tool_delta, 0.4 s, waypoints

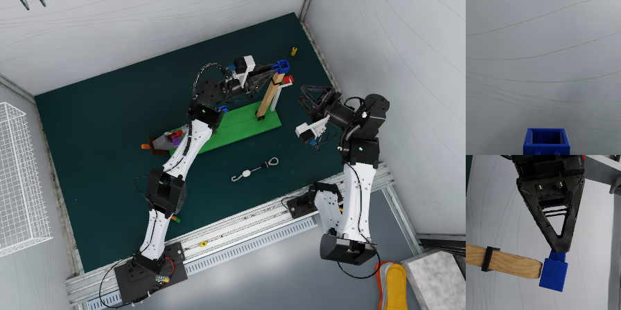R 195 741 359, -79 12 60, -13 -99 3, 61. L 107 738 433, 92 -24 32, 33 -1 -94, 16. Camera 1093, 0 97 25, 100 0 0

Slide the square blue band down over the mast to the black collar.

R500500500500500500501 L497500500500500500484
